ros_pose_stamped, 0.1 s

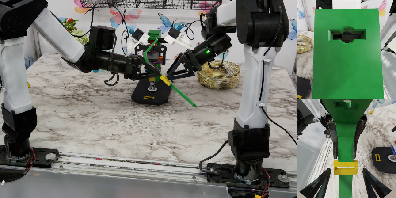R 249 -87 171, -22 81 -55, 96 7 -27, 74. L 246 -42 178, 3 -98 -18, -96 -8 27, 36. Camera -722 -154 617, 87 12 -48, 14 -99 0
right_pose: {position: {x: 0.2493, y: -0.0869, z: 0.1708}, orientation: {x: -0.643, y: -0.601, z: -0.222, w: 0.419}}
right_gripper: {position: 0.0741}
left_pose: {position: {x: 0.2462, y: -0.0425, z: 0.1785}, orientation: {x: 0.620, y: -0.451, z: 0.394, w: 0.506}}
left_gripper: {position: 0.0359}

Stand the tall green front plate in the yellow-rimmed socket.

right_pose: {position: {x: 0.2476, y: -0.0961, z: 0.1734}, orientation: {x: -0.644, y: -0.600, z: -0.218, w: 0.422}}
right_gripper: {position: 0.0743}
left_pose: {position: {x: 0.2461, y: -0.0424, z: 0.1784}, orientation: {x: 0.620, y: -0.451, z: 0.395, w: 0.507}}
left_gripper: {position: 0.0248}
